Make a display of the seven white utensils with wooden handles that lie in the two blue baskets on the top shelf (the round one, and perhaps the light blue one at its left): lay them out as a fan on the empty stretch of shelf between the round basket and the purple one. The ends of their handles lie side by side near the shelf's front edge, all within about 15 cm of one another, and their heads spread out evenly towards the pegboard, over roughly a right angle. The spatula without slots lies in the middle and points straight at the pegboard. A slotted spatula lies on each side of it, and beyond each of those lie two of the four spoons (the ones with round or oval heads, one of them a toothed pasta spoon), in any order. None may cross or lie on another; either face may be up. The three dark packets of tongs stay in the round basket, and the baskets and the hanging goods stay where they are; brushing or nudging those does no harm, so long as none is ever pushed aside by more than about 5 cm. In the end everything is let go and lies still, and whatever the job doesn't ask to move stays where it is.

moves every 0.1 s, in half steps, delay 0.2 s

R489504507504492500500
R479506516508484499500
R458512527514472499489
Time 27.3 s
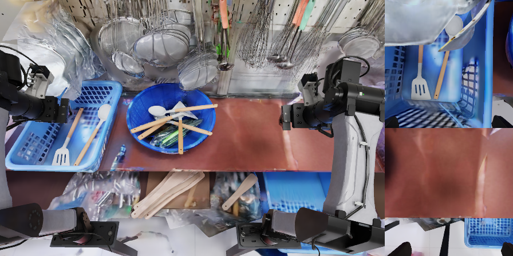C556 R579634348501589546600499500092 L400632351498588548600503499092

R441510537522460498489
R431504544530454498488
R429496546534450497493
R430492550538450497489
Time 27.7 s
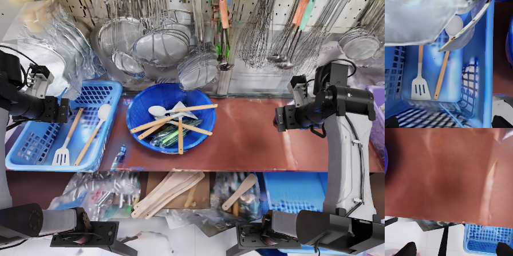C556 R574639351496588547599499511081 L400632351498588548600503499092

R428494552538448499492
R426494552538448499489
R426490552538448499492
R428486550538450499491
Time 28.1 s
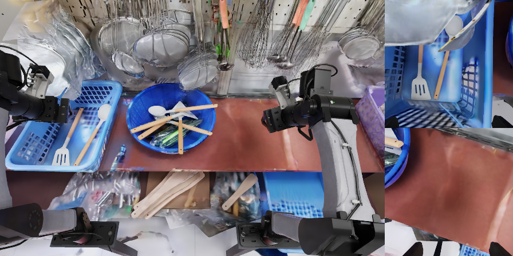C556 R566642356486583554595496531069 L400632351498588548600503499092

R433486546536454499494
R452482532528466500500
R468482521520478502500
R479482512514486503500
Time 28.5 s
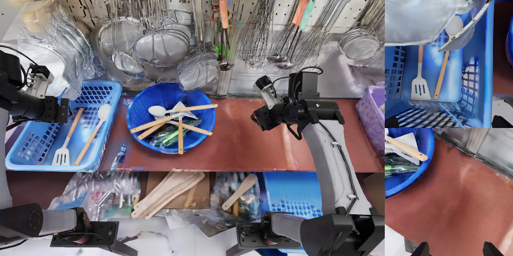C556 R556644363473576560585490551056 L400632351498588548600503499092

R483488507510490501500
R484492503506490502500
R486492501506492502500
R486494501506492502500
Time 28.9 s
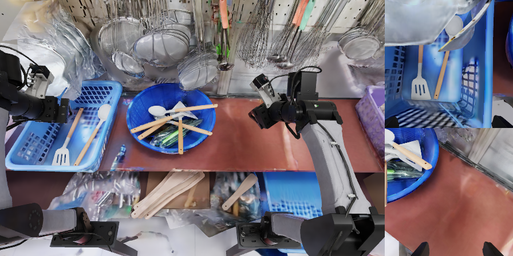C556 R554643365471573562583487555056 L400632351498588548600503499092

R486494501504492504500
R486494501504492504500
R486494501504494504500
R488494501504494502500
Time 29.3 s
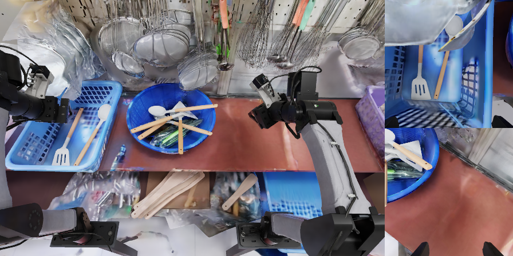C556 R554643365470573562582486555056 L400632351498588548600503499092

R488494501504494502500
R488494501504494502500
R488494501504494502500
R488494501504494502500
R488494501504494502500
R490496501504496502500
R494496500
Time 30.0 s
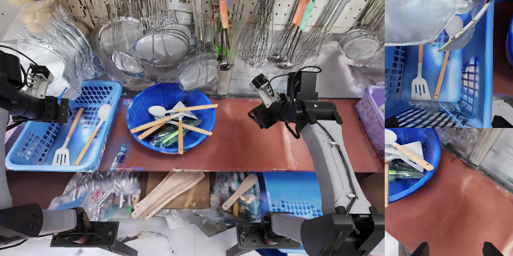C556 R554643365469572562582486556056 L400632351498588548600503499092

hold
hold
hold
hold
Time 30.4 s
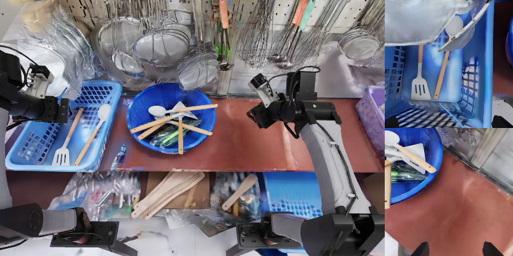C556 R553642366468571562581486557056 L400632351498588548600503499092

R488502505502494498500
R477508512502486494500
R458518526503476486494
R447528538503468482494
R440532547504464478493
R442526553508462473495
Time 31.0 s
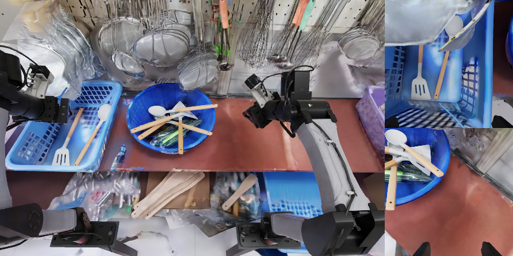C556 R547644367464572560575484564052 L400632351498588548600503499092

R440516557514462473493
R443512561516462473495
R443516559516462471493
R443520559516462471495
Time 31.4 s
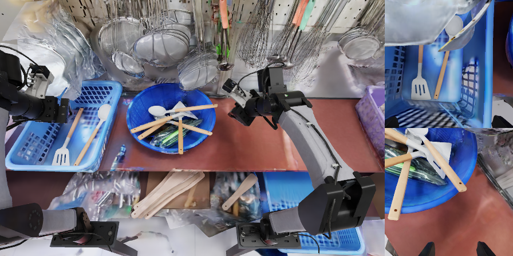C556 R535651372459576551556477580043 L400632351498588548600503499092

R440526557516462471495
R440528557516460471500
R444532557516460471500
R448534556516460471500
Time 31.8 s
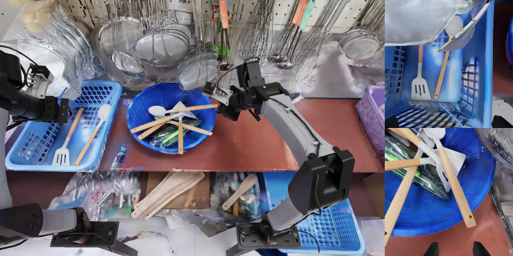C556 R524656379457578545534468589036 L400632351498588548600503499092

R462536553514464473500
R474538552512466473500
R491526539508478479500
R502514524505488486500
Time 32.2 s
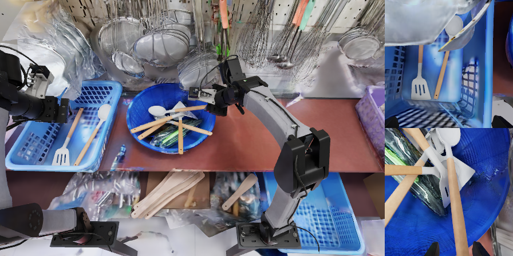C556 R514662386456581540510460591035 L400632351498588548600503499092

R507504511503496490500
R509502509501500492500
R509502509499502492500
R509502509500504494500
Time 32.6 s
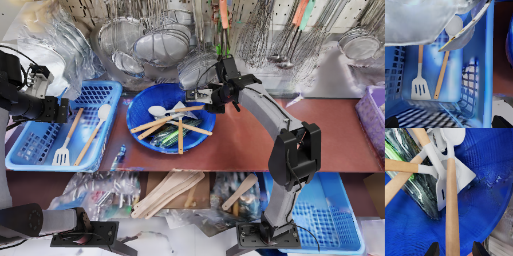C556 R513664388456581539500457590035 L400632351498588548600503499092

R509502509500504494500
R509504507498504494500
R509504507498504494500
R509504507498504494500
R509504507500504494500
R509504507498504494500
R507504507498504494500
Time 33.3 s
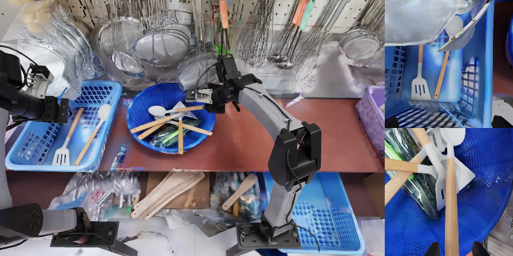C556 R513664389457581539500456590035 L400632351498588548600503499092

R506506505498504494500
R506510503496504494500
R508514501496502494500
R506512502496502494500
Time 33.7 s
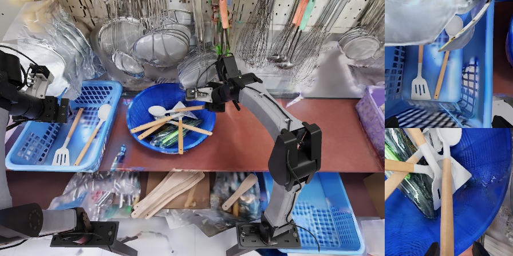C556 R513663390457581540500455589035 L400632351498588548600503499092

R498524500496502494500
R490534501493502493500
R490534501493502493500
R490540505493504493500
R495536508496506494500
R495534510498506496500
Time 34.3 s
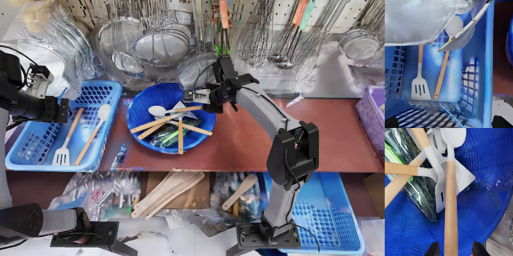C556 R511664389457582539498456590035 L400632351498588548600503499092

R497532508498506496500
R499538508496506496500
R498544506494506497500
R499548508492508495500
